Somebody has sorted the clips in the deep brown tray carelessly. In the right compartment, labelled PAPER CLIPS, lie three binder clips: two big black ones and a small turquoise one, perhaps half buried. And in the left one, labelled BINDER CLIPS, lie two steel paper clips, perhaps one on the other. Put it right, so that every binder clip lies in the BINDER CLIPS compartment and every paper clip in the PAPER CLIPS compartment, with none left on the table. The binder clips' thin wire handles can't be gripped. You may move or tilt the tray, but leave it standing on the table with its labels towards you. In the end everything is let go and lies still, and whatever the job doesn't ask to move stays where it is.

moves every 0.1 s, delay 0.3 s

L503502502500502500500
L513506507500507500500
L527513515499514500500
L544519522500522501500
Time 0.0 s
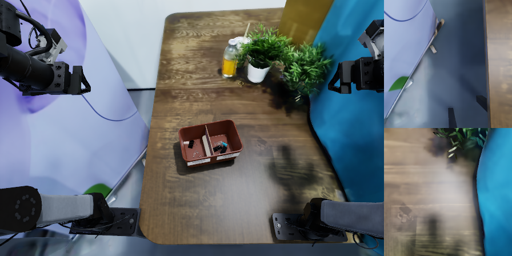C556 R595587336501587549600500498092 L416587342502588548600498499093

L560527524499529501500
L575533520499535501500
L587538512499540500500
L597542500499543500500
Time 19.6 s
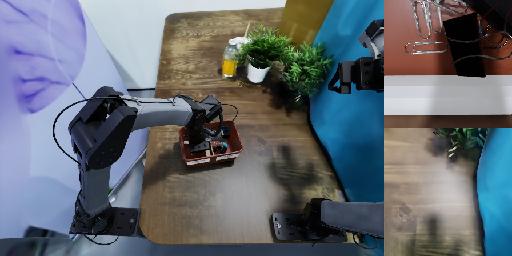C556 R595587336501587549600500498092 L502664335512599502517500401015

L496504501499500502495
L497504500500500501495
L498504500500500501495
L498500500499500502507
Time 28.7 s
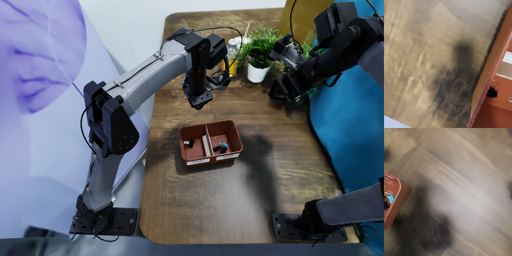C556 R561605352471589536580502561079 L497625359501599516544514412034

R466519497499482502500 L460465506503487491506
R466519496499482502500 L461466505504487491500
R466518494499482503494 L460467503504486491507
R466518493499482503494 L459467501504486491507
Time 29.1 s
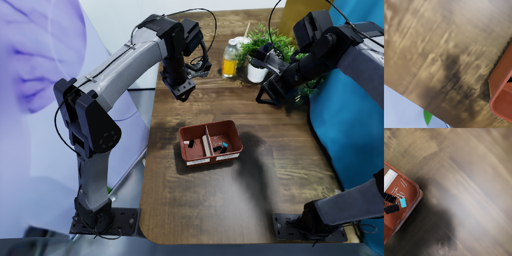C556 R551609352464588530568502573076 L484617363503598519557513419043

R467518492499482503500 L459467501505486490500
R466519491499482503500 L459468498505486490507
R466519489499482503500 L459468496506486491507
R467519488499482503500 L461468496506486491500
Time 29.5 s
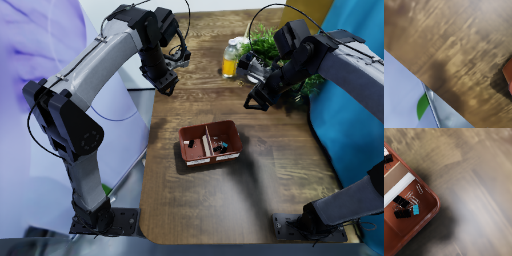C556 R541614351458588524555503584070 L471611364505598521569512429051

R467519486499482503494 L461469494506486491507
R467520485499481503494 L460471492506486491507
R468519484498482503500 L462473490506486491500
R468520482498482503500 L463473487507486492507
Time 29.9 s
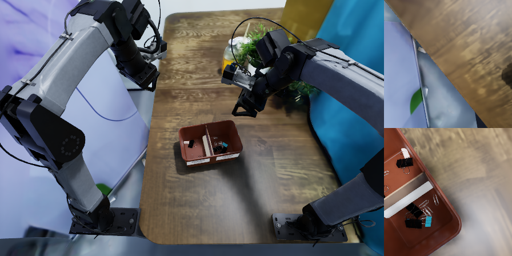C556 R531619349454587517540503592069 L457605363506597525580510441059

R467520481499481503500 L463473485507486492507
R469519481499482503500 L466475486507487492500
R470519479499482504494 L466476484508486492508
R469520477499481504494 L466477480508485492508
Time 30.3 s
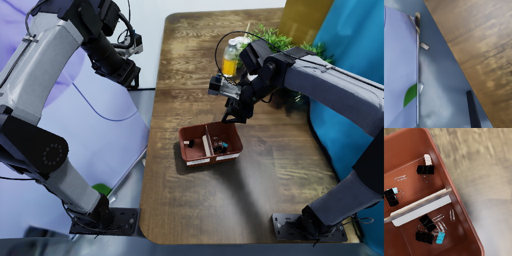C556 R522624345450586509523504597065 L444600360506595529589508455069

R472518477498483503500 L471478482508487493500
R473519476498483504500 L472478481509487493507
R475517478498484504500 L474480480508487493507
R477516478498485504500 L475482481508488494500
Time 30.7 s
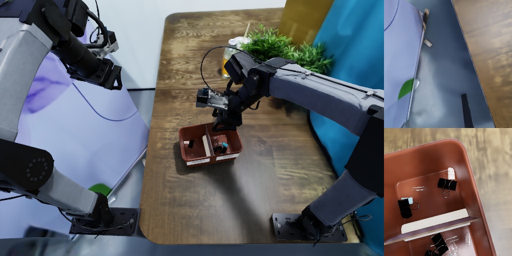C556 R512629340447585500506503600060 L432596355505594534595506470077

R483512483498488503500 L485484486507492495500
R489508487499491503495 L489486488506493495506
R491506491499493503495 L490488489506493495506
R492505491499494503500 L489489488506493496500
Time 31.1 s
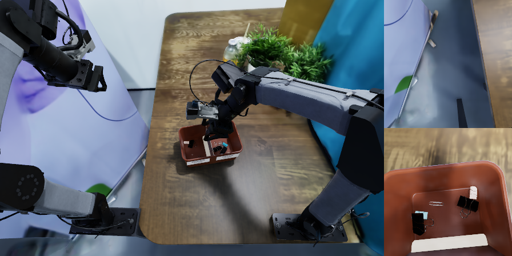C556 R505634334446584493491503600060 L423592349503592540599504484084

R492506491499494502500 L490487488506494496500
R493506492498495502500 L492487490506495497500
R494506493498495502500 L493488492506496497500
R495505493498496502500 L494489491505496497500
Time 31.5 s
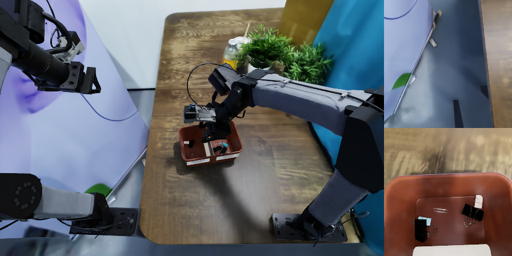C556 R503634333445583491486502599055 L420591346502591541600502491089

R495504494498497502500 L494489491506496497500
R495504494498497502500 L495489491506496497500
R496504494498497502500 L497490493505498497500
R496504494498497501500 L498490496505499497500
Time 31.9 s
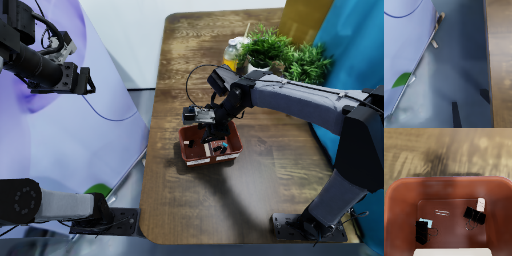C556 R502635333445583490484501599055 L417590344501590543600501496089

R497504494498498501500 L499491497504499498500
R499503496 L500491497504500498500
R500501498 L500491497504500498500
L500491497504500498500
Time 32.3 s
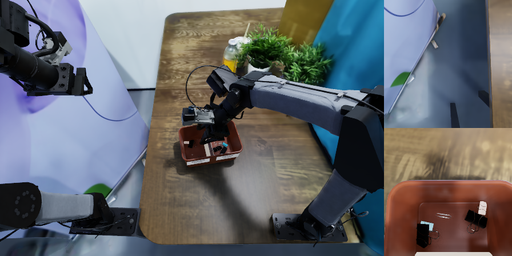C556 R501635332444582488483502598055 L416589342501590544600500498089

L501492498504500499500
L501493498503500499500
L500496500
L500498501
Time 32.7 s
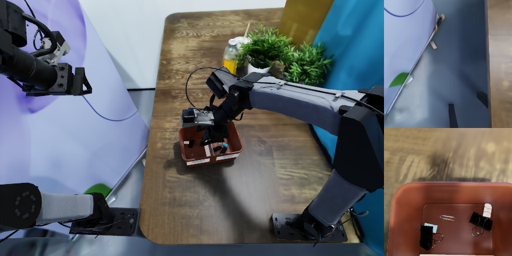C556 R501636331444581487482503598055 L416589342502589545600499499089

L500498501
L499498501
L499498501
L499498501
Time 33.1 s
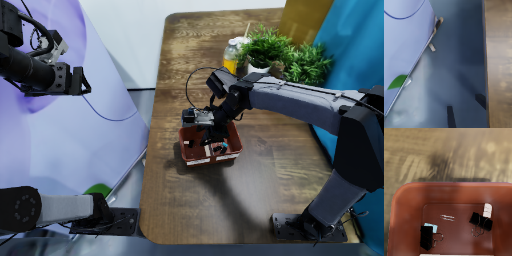C556 R501636331444581487482503598055 L416588341502588547600498499089

L500498501
L500498501
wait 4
R494504499501499496495
R488508498502498493495
R483514498503499487494
R482516501505500483494
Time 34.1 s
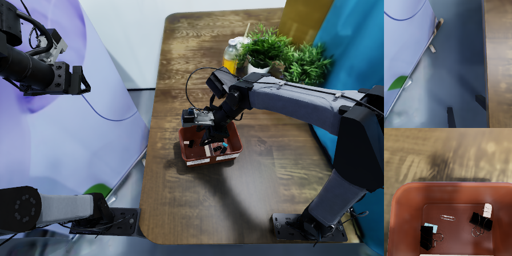C556 R501636331444582487482503598054 L416587341502588547600498499089

R483518504507502480494
R485521506508503478500
R491529507507504478500
R496536508507505480500
